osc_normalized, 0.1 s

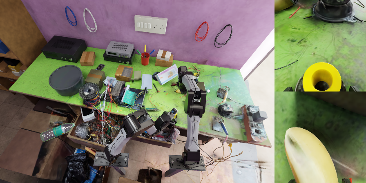R 520 -275 24, 19 -28 -94, -94 -34 -8, 52. L 299 -174 12, 63 -65 -42, -72 -70 0, 64. Camera -157 48 983, 56 4 -82, 4 -100 -2

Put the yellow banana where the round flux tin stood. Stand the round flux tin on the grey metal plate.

[-0.003, -0.008, 0.001, -0.010, -0.002, 0.002, -0.01, -0.005, 0.001, 0.013, 0.000, 0.000, 0.000, -0.28]
